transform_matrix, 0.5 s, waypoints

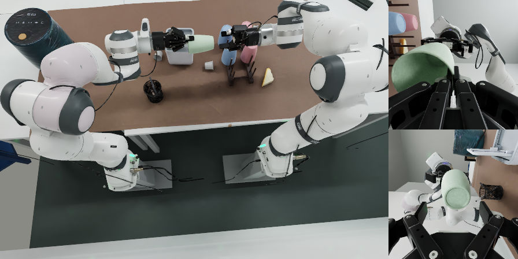R 424 -131 269, -4 100 -2, 7 -1 -100, 87. L 420 -5 298, 3 -100 -5, -1 -5 100, 5. Camera -221 28 1098, 29 -2 -96, -8 -100 -1
right matrix: 0.996 0.072 -0.044 0.424 0.045 -0.013 0.999 -0.131 0.071 -0.997 -0.016 0.269; gripper: 0.087
left matrix: 1.000 -0.008 0.030 0.420 0.030 -0.053 -0.998 -0.005 0.009 0.999 -0.052 0.298; gripper: 0.005

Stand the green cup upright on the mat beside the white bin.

right matrix: 0.912 -0.199 -0.360 0.418 0.251 -0.422 0.871 -0.266 -0.326 -0.884 -0.335 0.215; gripper: 0.088
left matrix: 0.999 0.035 0.036 0.408 0.051 -0.634 -0.772 0.133 -0.004 0.773 -0.635 0.254; gripper: 0.000
